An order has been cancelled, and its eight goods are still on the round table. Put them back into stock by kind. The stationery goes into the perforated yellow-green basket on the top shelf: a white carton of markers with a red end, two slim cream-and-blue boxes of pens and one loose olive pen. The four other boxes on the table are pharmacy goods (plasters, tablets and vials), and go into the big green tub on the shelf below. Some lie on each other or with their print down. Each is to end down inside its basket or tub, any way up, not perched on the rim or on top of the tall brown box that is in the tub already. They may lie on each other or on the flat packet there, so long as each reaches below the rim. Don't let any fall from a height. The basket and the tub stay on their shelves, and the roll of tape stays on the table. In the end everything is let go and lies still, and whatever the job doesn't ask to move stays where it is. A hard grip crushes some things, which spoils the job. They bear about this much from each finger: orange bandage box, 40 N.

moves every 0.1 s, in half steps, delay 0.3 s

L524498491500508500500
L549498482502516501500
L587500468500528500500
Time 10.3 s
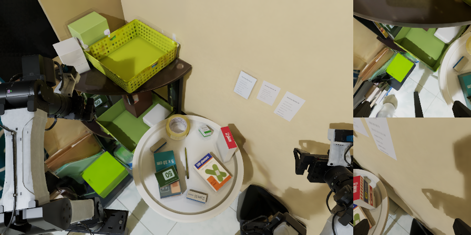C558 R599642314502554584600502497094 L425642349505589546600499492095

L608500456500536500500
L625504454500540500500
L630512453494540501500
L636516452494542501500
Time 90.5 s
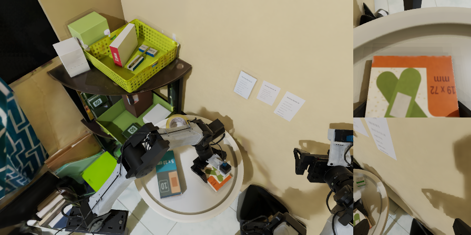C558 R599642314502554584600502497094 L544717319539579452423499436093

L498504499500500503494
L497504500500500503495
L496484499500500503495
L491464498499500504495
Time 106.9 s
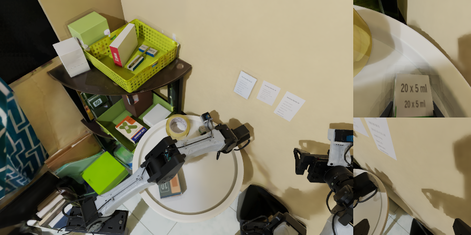C558 R599642314502554584600502497094 L534716370476571566590492542039

L486424479501500496494
L484414475502500494504
L490414477504500491500
L496424482504500491500
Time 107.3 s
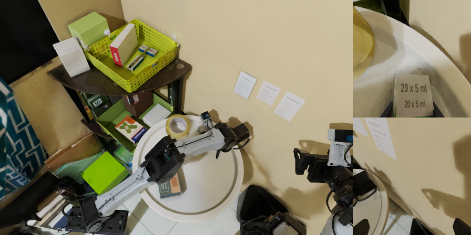C558 R599642314502554584600502497094 L532715369474572564590494543039

L499442484504500491500
L498454486503500492500
L500458487503500492500
L508454493504498491500
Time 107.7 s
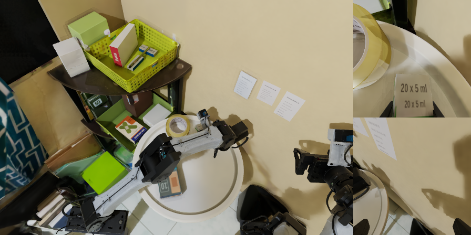C558 R599642314502554584600502497094 L529708367474573564590495543039

L512450494506498489500
L514448495507498488500
L512452494506500489500
L512454494506500489500
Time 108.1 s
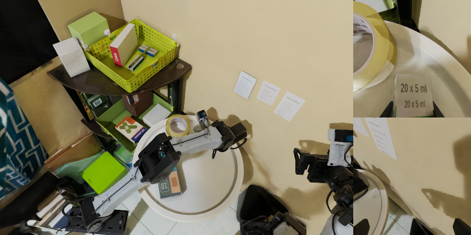C558 R599642314502554584600502497094 L528709366472573563590497543039

L511456496504500491500
L508466496503500492500
L504482498
hold
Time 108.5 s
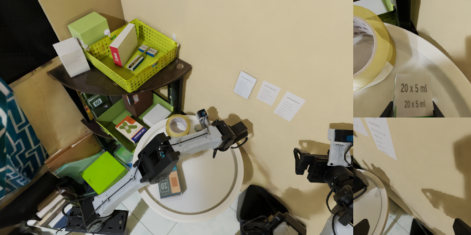C558 R599642314502554584600502497094 L528706366474573564590494543039

L500504500
L500504500
L500504500
L500504500
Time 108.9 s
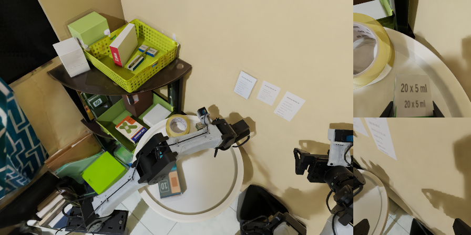C558 R599642314502554584600502497094 L529702366476572565590491543039

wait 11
L493480502503506500500
L488458506507512498500
L481446508508518499500
L486432515511524496500
L489432524514530495500
L484442531517534498500
L474452535518538499500
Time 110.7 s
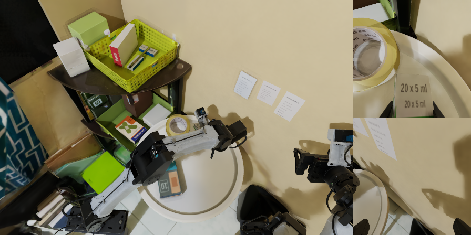C558 R599642314502554584600502497094 L527700364479572566592492538039

L468454539518544499500
L458454539520548500500
L454450538524552498500
L442456537526558499500
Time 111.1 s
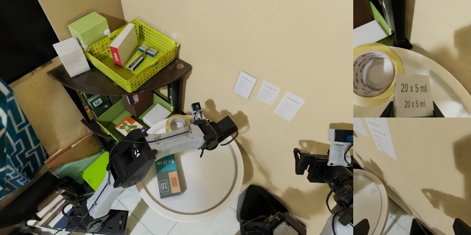C558 R599642314502554584600502497094 L520693366489569572597492523039

L436462535527564500500
L431470536530564500500
L429476534531566498500
L436494535530564500500
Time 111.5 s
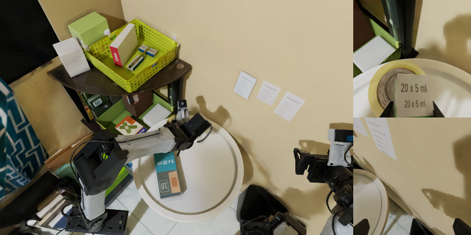C558 R599642314502554584600502497094 L506690369503566575600496500039

L442508537527564500500
L457520540524564501500
L466524539523568500500
L473528550516564499500
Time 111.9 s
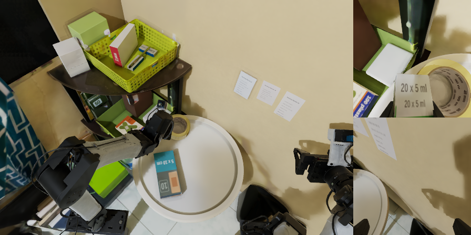C558 R599642314502554584600502497094 L487694372519563575597499477039

L475542554510560500500
L482552551500556503500
L489546554498554503500
L504532551495552504500
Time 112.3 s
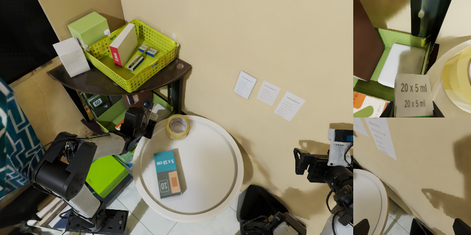C558 R599642314502554584600502497094 L474703378533563570590501456039

L508534539489550504500
L516534532486548505500
L517534530485544506500
L516534535493534502500
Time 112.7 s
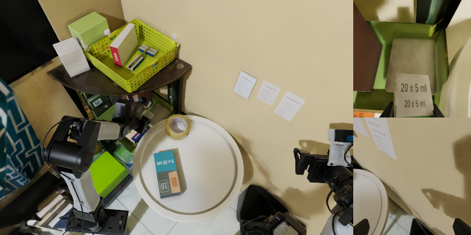C558 R599642314502554584600502497094 L469712387543569558580501440039

L516532539500524500500
L511542518500516497500
L509548502498510496500
L506540495499508494500
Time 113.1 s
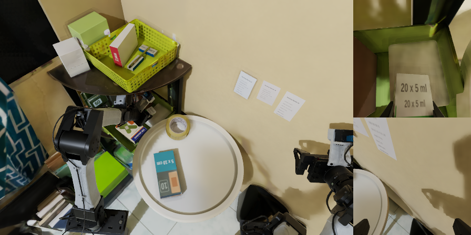C558 R599642314502554584600502497094 L471715395549574547569501428039

L506532495500508493500
L507522498502508494500
L506518499502506494500
L506514499503506492500
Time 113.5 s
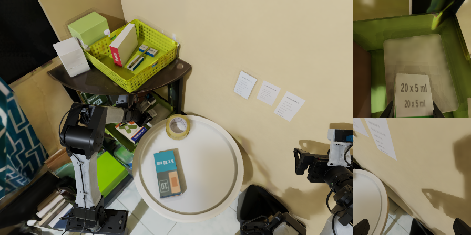C558 R599642314502554584600502497094 L471721395549576543567499426039

L506514499503506492500
L506514499503506492500
L506514499502506494500
L504514498501506496500
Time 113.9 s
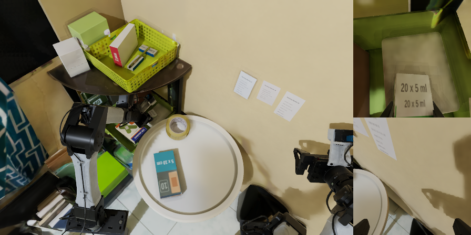C558 R599642314502554584600502497094 L471722395549576543567499426039

L503506500
hold
hold
hold
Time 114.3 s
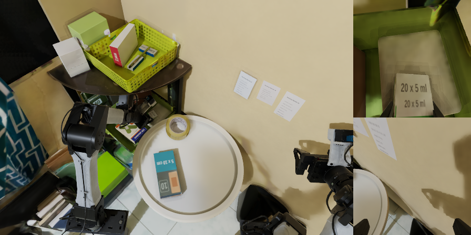C558 R599642314502554584600502497094 L472724395551575542565498424039

hold
hold
L498502499500498500518
L498502499500498500518
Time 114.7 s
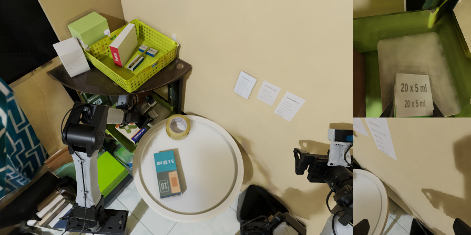C558 R599642314502554584600502497094 L472723395553574542564498423039

L498502499500498500512
hold
hold
hold
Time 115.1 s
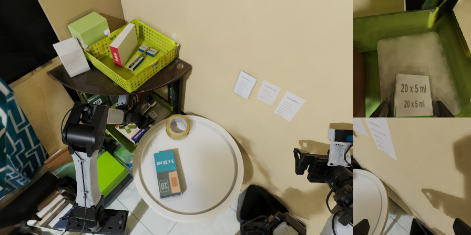C558 R599642314502554584600502497094 L472724395553573543564498423056

L495476496
L489450494503500500500
L484428488
L482408487505500496500
L476408479512496491500
L470422467514490485500
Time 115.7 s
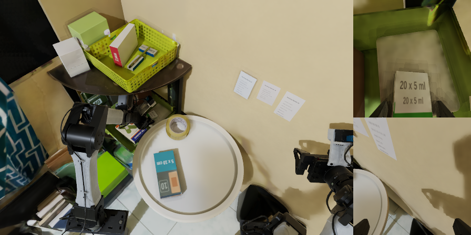C558 R599642314502554584600502497094 L471723394552574542565498424056

L462452447509482484500
L464462448506474485500
L468464439500460487539
L469460432494448491539
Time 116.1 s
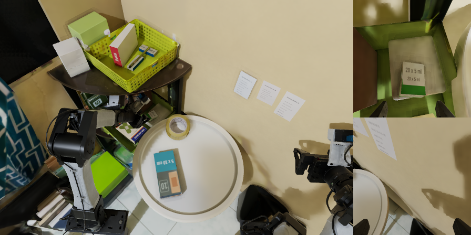C558 R599642314502554584600502497094 L466713389553571547568498426056

L481454416487432500520
L491452406482422507500
L520450400483424510500
L528456396482424511500
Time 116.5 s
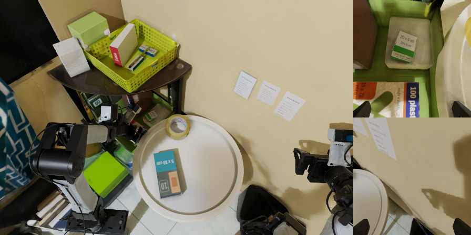C558 R599642314502554584600502497094 L460712375547571552580491441094

L530468397482426511500
L525476396482428511500
L516486402483430512500
L515480414488434513500
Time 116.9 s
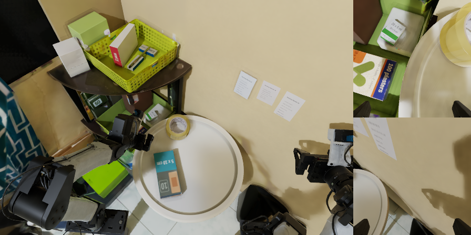C558 R599642314502554584600502497094 L469702358530575558593491464094

L514474421494436511500
L515478424497440510500
L513488422496442512500
L512492424496446512500
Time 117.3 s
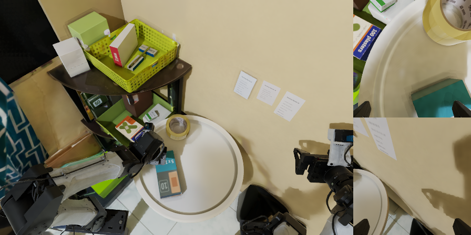C558 R599642314502554584600502497094 L479701340515583555599492486094

L514496431499452512500
L516498435502460511500
L513500450503470512500
L510498463506480512500
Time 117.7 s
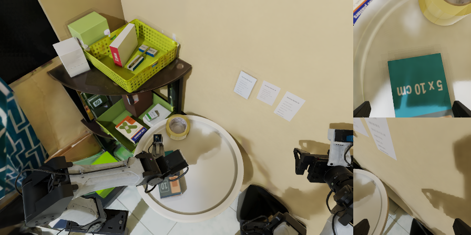C558 R599642314502554584600502497094 L488701327502586551600495505094

L498490483509486512500
L488484499510490510500
L482480507511492508500
L483480510511496508500
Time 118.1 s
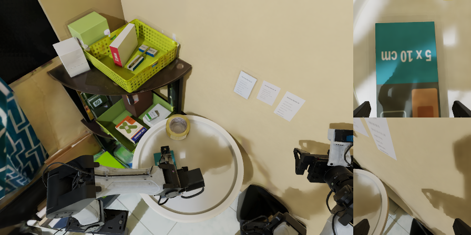C558 R599642314502554584600502497094 L494704317495588548599498515094

L484480508510498510500
L484480508510498510500
L487484508508500509500
L489490504505500506500
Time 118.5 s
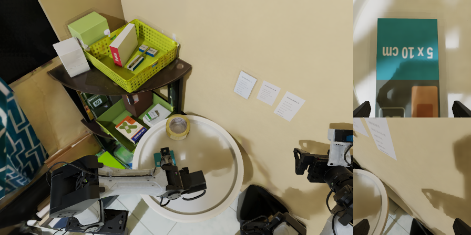C558 R599642314502554584600502497094 L494704316493587548598498519094

L492494501
L497496500
hold
hold
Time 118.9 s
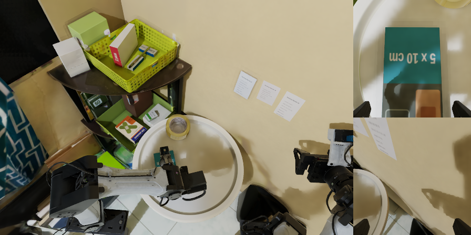C558 R599642314502554584600502497094 L493702317489585551598501520094

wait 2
L506514502
L509528504498500496500
L512540507
L508552509498502496500
L506556509
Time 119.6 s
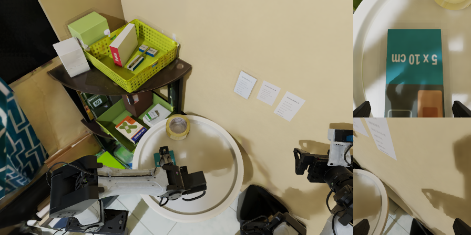C558 R599642314502554584600502497094 L492702317488585552598502520094

L503556512498502496500
L502554514
L498554513498502499500
L490556510496502502500
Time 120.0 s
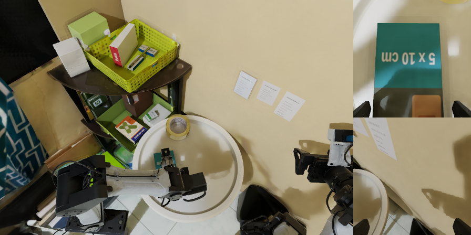C558 R599642314502554584600502497094 L494707318490585552598499519094

L486562512496500502500
L489560512
L493558510496496499500
L504554508492496494494
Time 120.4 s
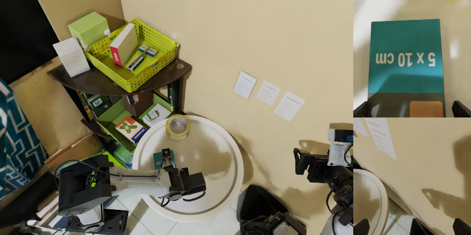C558 R599642314502554584600502497094 L494709319490584553598501517094

L515546504493496490494
L515544504493496490488
L515544504493496490488
L515544504493496490488
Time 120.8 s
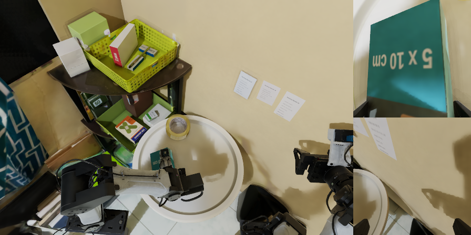C558 R599642314502554584600502497094 L490711320486583554598506517092

L513548502491496488488
L512530501491496488488
L508514499491496488488
L510494497494494485488
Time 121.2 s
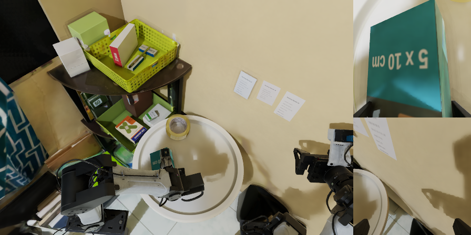C558 R599642314502554584600502497094 L491710320486583555598506517085

L510478497495494484488
L512474497496496482488
L515472496497496480488
L517476498497496480488
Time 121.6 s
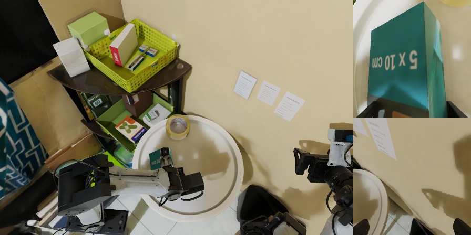C558 R599642314502554584600502497094 L491708320487582555599505516076

L517480498498498483488
L516488499496498485488
L516494499497498488488
L518498499497498488488
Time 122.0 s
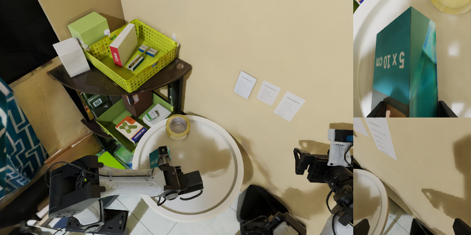C558 R599642314502554584600502497094 L491704320490582556598500518059

L518500499497498488488
L520502500497498488488
L520502500497498488488
L518502499497498488494
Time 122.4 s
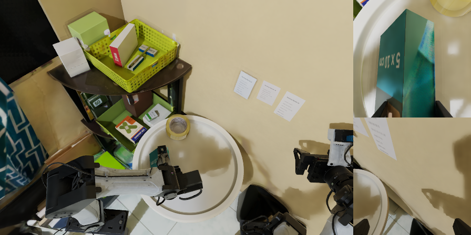C558 R599642314502554584600502497094 L491703320490582556598500518052

L516502499496498489494
L516502499496498489494
L516502499497500490504
L514504498499500492500
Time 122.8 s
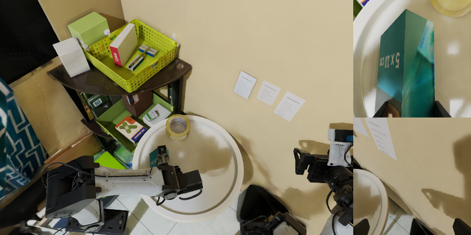C558 R599642314502554584600502497094 L491703320490583556598499518050

L511504498498500493500
L510504497
L510504497
L508504496
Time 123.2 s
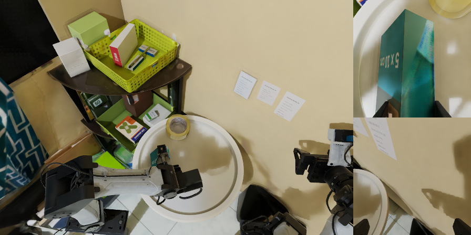C558 R599642314502554584600502497094 L491702320492583555598497519050

L508504496
L507504498
L498506496
L489506494
L480508493
L470512490
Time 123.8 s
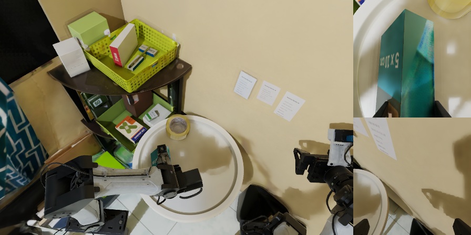C558 R599642314502554584600502497094 L492702320492583555598496519050

L461514488498502506500
L454514488497502510500
L450516487498502513500
L447516488496502515500
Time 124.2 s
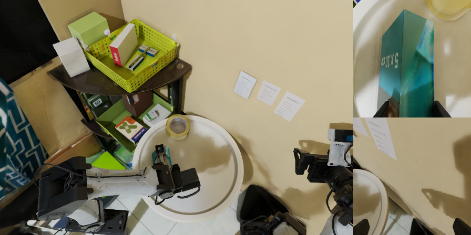C558 R599642314502554584600502497094 L492702320497583556598490520050

L442518487496502519500
L440518487494502521500
L442520487495504524500
L444520488494504525500
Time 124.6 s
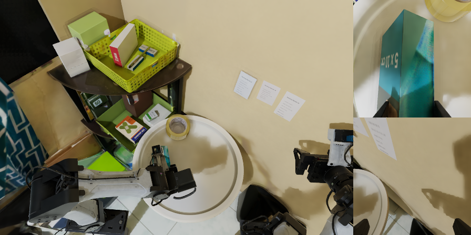C558 R599642314502554584600502497094 L491701320502582557597484520050

L447520488495504526500
L447522488494504528500
L446522489495504526500
L447522488495504526500
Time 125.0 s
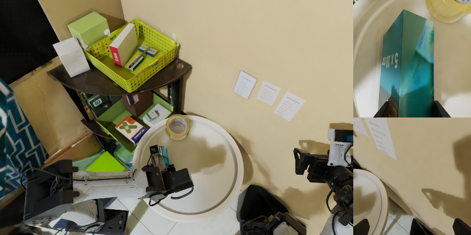C558 R599642314502554584600502497094 L490701320504582557596482520049

L448520489494504528500
L451520488494502528500
L451522488494502528500
L451522488494502528500
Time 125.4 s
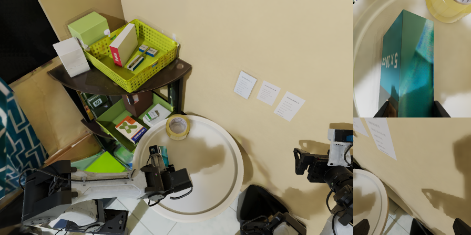C558 R599642314502554584600502497094 L490701320505582557596481520049

L451522488494502528520
L451522488494502528520
L459516492496502525512
L482496501502500511500
L498488506
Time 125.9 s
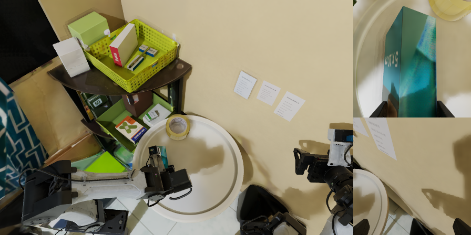C558 R599642314502554584600502497094 L488703319501583555597486519062

L504488508
L509490514508500499500
L509492522513502502500
L508496526514502505500
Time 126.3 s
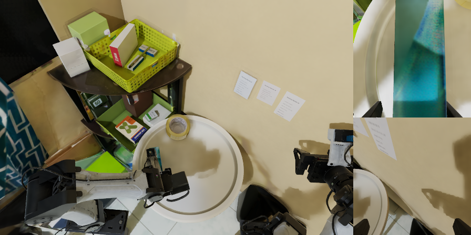C558 R599642314502554584600502497094 L482705317494585552598496519068

L510498527515502506500
L512498524515502504500
L515496524513502502500
L512498517510502500500
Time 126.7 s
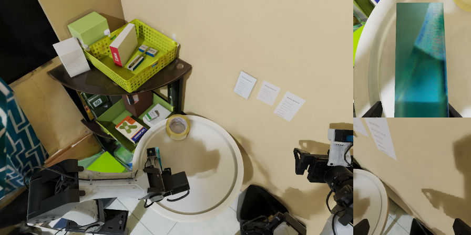C558 R599642314502554584600502497094 L481706319490583555598500518068

L510498513508500499500
L507498510506500499500
L507498508
L507498508
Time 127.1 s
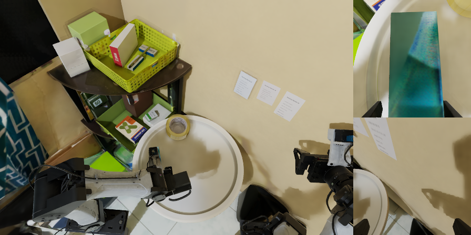C558 R599642314502554584600502497094 L482706321489581558599502517068

L507498508
L507498508
L506498505
L503498502
